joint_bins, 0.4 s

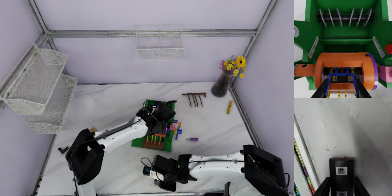R joints 71 89 45 -30 -1 -6, 91 -23 20, 5 24 -97, 97 -23 -1, 35. L joints -50 105 83 -44 -21 -36, 321 6 135, 52 -9 -85, -18 -98 -1, 43. Camera -116 60 878, 64 -2 -77, -2 -100 0

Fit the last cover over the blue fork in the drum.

128 128 128 128 128 128 0 128 129 130 124 130 128 146
